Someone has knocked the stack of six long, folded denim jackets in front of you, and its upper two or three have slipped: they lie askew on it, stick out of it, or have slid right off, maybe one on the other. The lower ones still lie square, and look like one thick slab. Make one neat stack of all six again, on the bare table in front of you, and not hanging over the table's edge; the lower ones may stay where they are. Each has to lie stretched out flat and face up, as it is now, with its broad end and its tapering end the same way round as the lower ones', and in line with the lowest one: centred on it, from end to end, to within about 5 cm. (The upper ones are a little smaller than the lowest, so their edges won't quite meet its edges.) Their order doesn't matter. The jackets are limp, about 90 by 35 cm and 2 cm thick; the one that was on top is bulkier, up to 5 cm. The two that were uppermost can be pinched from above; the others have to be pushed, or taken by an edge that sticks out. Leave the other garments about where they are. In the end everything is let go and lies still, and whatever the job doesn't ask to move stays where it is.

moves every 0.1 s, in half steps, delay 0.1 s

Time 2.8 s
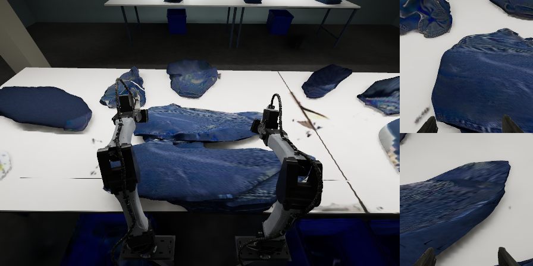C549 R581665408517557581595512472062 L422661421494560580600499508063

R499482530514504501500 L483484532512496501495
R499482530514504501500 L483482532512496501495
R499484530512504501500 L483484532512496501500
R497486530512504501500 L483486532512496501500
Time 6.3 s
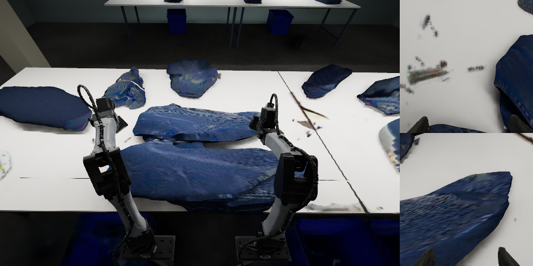C549 R581664414519550585594515470062 L392666393466580549565483574078

L468506395476454476500
L472522396474454474500
L474540398469454473500
L479560404467454471500
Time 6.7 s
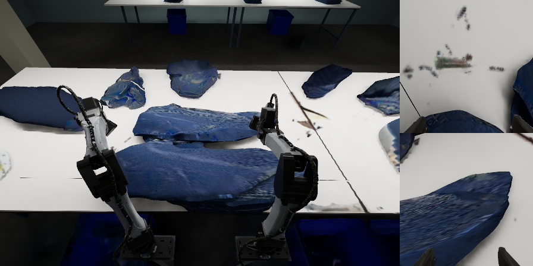C549 R581664414519550585594515470062 L385663381464586536544482588082

L483570407467454469500
L497554426474466476500
L502546432476470480500
L502536438478472482500
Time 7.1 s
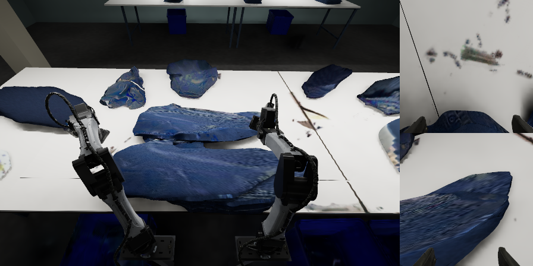C549 R581664414519550585594515470062 L380671372469593520523487596082

L500538440478472482500
L501534448480478484500
L505530449481482486500
L508524455481484488500
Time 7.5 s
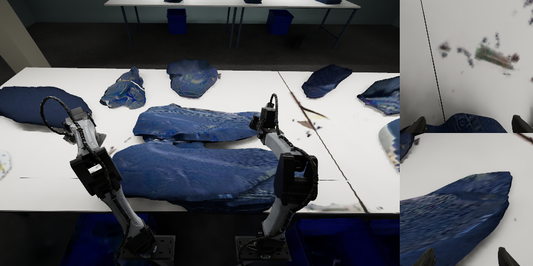C549 R581664414519550585594515470062 L377676367472595512510490599082

L508522457483486488500
L508522457483486488500
L508522455483486488500
L510516461483490490500
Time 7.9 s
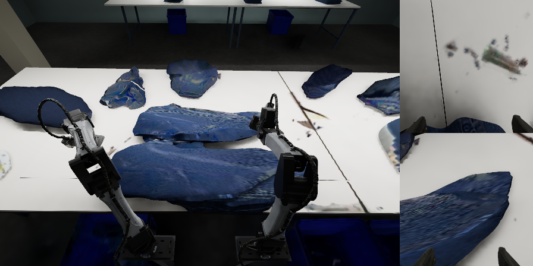C549 R581664414519550585594515470062 L376678365474596509503492600082

L513516463483492490500
L513518463483492490500
L512518461483492490500
L513516463485494489500
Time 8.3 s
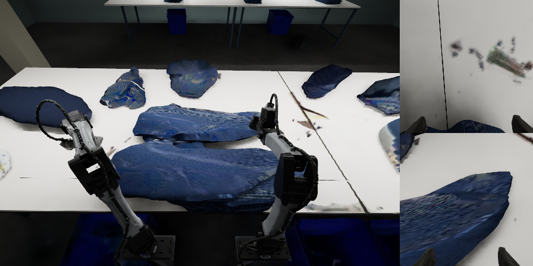C549 R581664414519550585594515470062 L375679363476597506499493600082

L515512466485496491500
L515508470487498493500
L517508472487498493500
L517508472487498493500
L517508472487498493500
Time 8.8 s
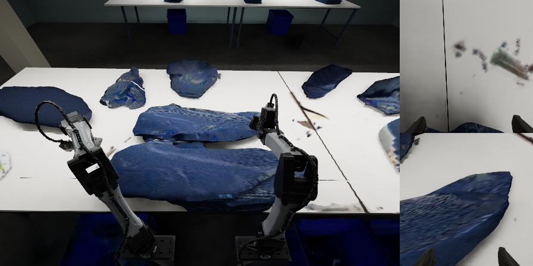C549 R581664414519550585594515470062 L375679362476597505497494600082

L516508474487500493500
L512508481489500495500
L509506487494500497500
L505506493
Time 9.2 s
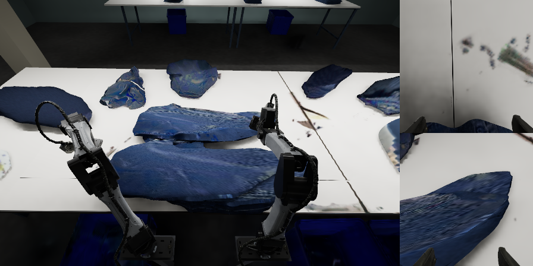C549 R581664414519550584594514470062 L376680360478598501496498600082

L504504496
hold
hold
hold
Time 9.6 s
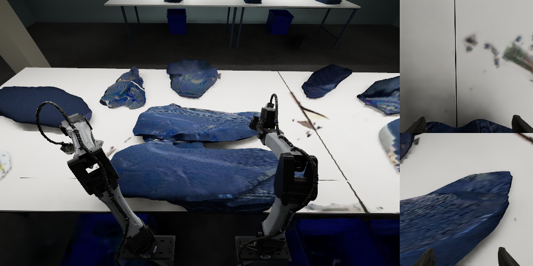C549 R581664414519550584594514470062 L377681359479598499496500600082

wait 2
L498496502
L498496502
L498496502
L498496502
L498496502
L502504502502500498500
L504514500502500496500
L510534495501500488494
L515550491502500482494
L521560492506500477491
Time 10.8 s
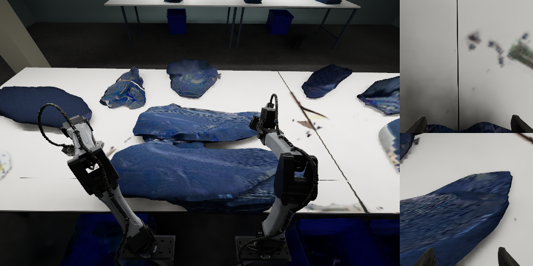C549 R581664414519550584594514470062 L378684357482598497496502600078

L528566493506502475494
L536550503508502479494
L543534508510504483500
L551516513511504489500
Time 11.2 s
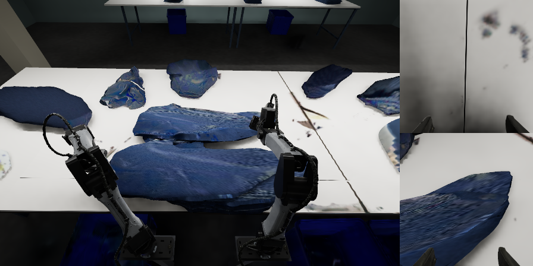C549 R581664414519550584594514470062 L382695354493600495495504600069

L560498517512502495500
L562482520512502499500
L570480522510500499500
L580486517507500493500
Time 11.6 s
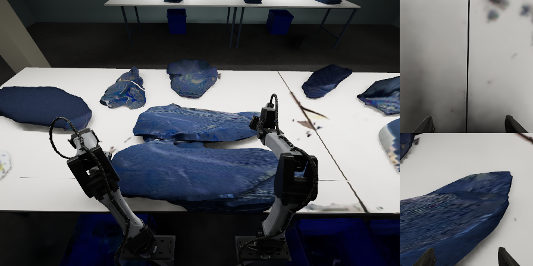C549 R581664414519550584594514470062 L387696353493600497496503600069

L578492513505498491500
L569494510503496490500
L563494508503496490500
L557496507503498490500
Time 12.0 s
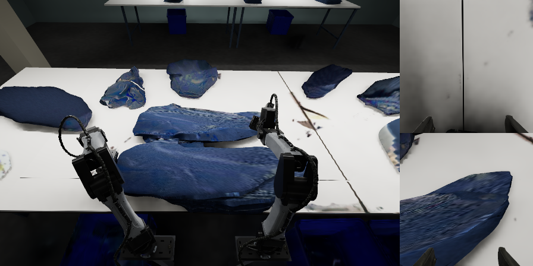C549 R581664414519550584594514470062 L394696355491600498497501600069

L557496505503498488500
L555494505503498488500
L551496503503498488500
L551496503503498488500
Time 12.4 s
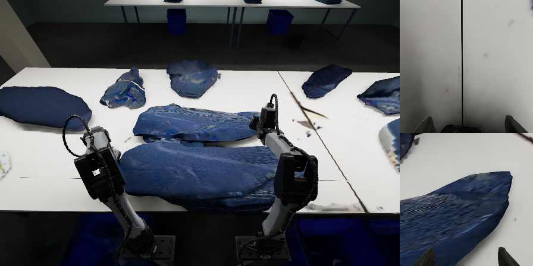C549 R581664414519550584594514470062 L397696355491600499496501600069

L553496503503498488500
L549496504501500488500
L545496504501500488500
L539496504501500488500
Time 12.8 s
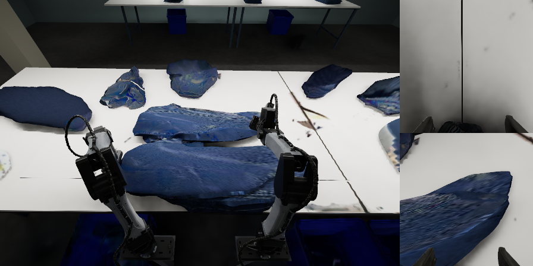C549 R581664414519550584594514470062 L399696355490600499496501600069

L536496503501500488500
L536496503501500488500
L536496503501500488500
L534496501501500488500
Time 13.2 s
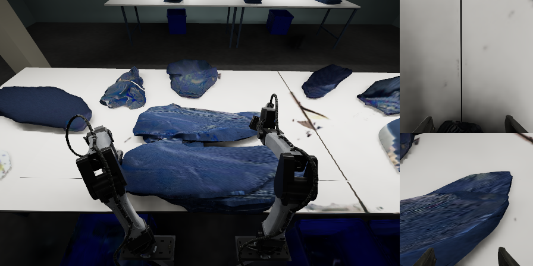C549 R581664414519550584594514470062 L400696355491600499496501600069

L528496499501500488500
L518498498501498492500
L510498499
L504498498
